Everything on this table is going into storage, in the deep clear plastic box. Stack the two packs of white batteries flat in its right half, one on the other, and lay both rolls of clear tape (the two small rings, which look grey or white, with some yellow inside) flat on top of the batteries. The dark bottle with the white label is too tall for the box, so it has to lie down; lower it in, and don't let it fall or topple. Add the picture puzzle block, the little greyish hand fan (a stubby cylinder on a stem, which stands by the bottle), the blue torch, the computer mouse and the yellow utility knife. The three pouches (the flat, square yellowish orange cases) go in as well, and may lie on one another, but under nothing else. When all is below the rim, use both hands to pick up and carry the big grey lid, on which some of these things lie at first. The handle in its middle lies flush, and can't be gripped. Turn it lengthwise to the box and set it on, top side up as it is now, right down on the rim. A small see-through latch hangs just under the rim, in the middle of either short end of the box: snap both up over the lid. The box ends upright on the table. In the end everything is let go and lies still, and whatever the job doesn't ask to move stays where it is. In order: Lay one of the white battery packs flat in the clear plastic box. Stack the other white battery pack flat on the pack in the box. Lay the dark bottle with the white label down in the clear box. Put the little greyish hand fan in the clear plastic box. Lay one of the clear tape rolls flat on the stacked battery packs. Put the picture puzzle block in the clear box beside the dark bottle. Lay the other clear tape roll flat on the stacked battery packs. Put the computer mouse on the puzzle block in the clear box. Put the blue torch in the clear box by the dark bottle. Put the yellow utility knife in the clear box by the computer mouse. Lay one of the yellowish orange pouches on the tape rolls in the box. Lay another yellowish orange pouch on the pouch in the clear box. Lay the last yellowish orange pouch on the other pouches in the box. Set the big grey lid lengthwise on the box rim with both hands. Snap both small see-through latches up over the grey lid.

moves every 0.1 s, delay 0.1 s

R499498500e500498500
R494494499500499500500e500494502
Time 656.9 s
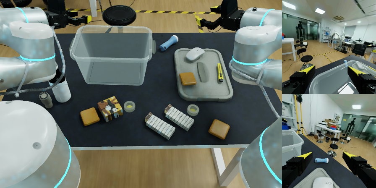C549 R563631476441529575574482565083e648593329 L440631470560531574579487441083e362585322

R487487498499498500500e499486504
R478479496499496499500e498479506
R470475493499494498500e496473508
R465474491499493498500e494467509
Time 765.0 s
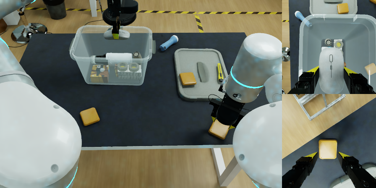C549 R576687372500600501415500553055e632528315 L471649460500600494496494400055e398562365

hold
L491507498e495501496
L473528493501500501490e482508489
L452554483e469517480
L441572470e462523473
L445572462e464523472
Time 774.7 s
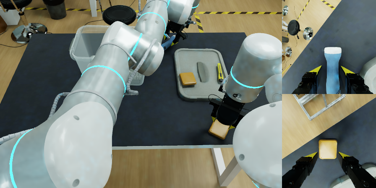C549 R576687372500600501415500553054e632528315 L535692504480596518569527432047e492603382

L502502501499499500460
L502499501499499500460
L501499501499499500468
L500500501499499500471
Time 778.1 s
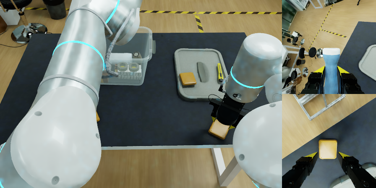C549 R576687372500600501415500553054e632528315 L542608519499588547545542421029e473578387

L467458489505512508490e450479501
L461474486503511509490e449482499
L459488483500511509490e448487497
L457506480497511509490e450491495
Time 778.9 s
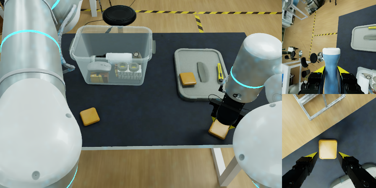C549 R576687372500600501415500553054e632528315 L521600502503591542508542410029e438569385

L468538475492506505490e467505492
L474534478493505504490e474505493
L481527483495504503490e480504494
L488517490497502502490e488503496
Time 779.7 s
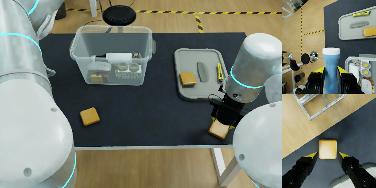C549 R576687372500600501415500553054e632528315 L509616491500595531496531405029e423571381

hold
L491504499501500500490e490501497
L469518494503499501490e467504488
L440542483504499503490e440509474
L420570465502499504490e421515461
L417590445498499502490e418521451
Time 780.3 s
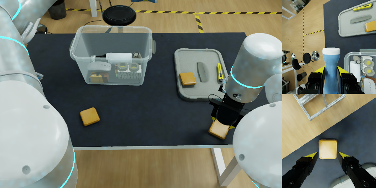C549 R576687372500600501415500553054e632528315 L498625487501593536496536407029e410573375

L430591435494499500490e429523451
L453568446494499500490e453517463
L477533472497500501490e478508481
L493509491
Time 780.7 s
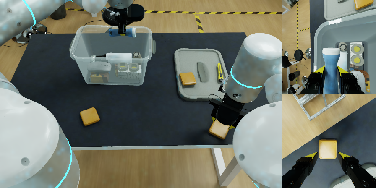C549 R576687372500600501415500553054e632528315 L477653468500595531496531405029e388580361

hold
hold
hold
L491517504e498508498
L474548510e494520495
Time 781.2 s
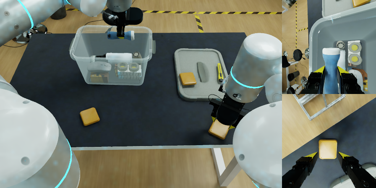C549 R576687372500600501415500553054e632528315 L476654467501595532496532405029e386581359

L464562508e492523493
L471543502497497501490e495513495
L488516499
hold
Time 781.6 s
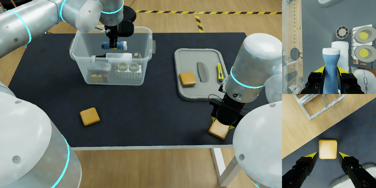C549 R576687372500600501415500553054e632528315 L467670469500595531496531405029e384587358

hold
hold
L501504500
L501508500
L500507500
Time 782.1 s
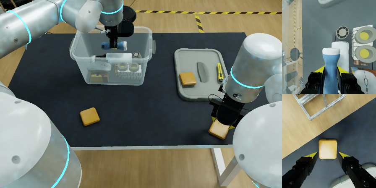C549 R576687372500600501415500553054e632528315 L467670469501595531497531405029e384588358

L500507501
L500507501
L500506500
L500505500
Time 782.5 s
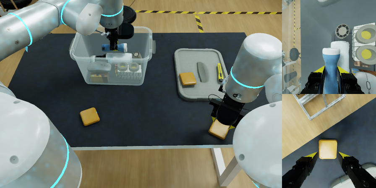C549 R576687372500600501415500553054e632528315 L467673469501595531497531405029e385589358

L500505501
L500504501500500501514
L500502500500500501507
L501500500500500500505
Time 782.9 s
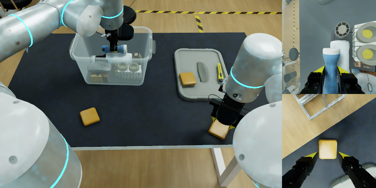C549 R576687372500600501415500553054e632528315 L467675469501595531497531405034e385589358

hold
hold
hold
hold
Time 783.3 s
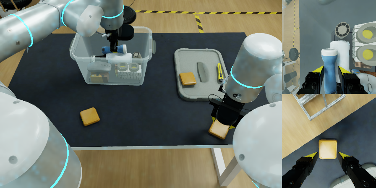C549 R576687372500600501415500553054e632528315 L467675469501595531497531405037e385589358

L500495499
L500489497
L500485496
L500484496
L500489497
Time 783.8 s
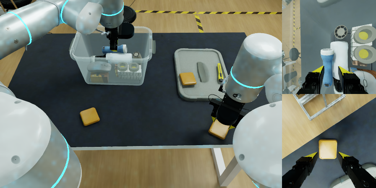C549 R576687372500600501415500553054e632528315 L467671468500595530496530405037e384588357

L500495499
hold
hold
hold
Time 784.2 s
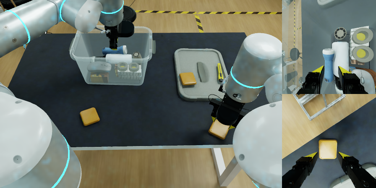C549 R576687372500600501415500553054e632528315 L467670468500595531496531405037e384587357

L504495500500498500500e502497502
L517483502500494498500e508491508
L537468503501491497500e517485516
L555457502501489496500e526480522
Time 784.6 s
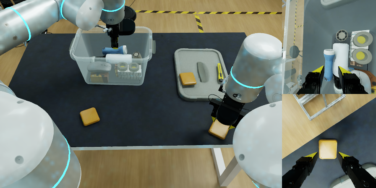C549 R576687372500600501415500553054e632528315 L468668467500595530502530405037e384585358

L569452496501488495500e532478526
L574454491500489494500e535479526
L570460487500491495500e534482523
L557470487500492497500e529486519
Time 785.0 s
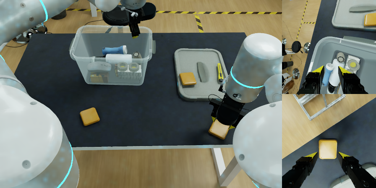C549 R576687372500600501415500553054e632528315 L492650465499596529527528408037e396577367

L540481490500496498500e521492513
L521491495e510497506
L507498499
hold
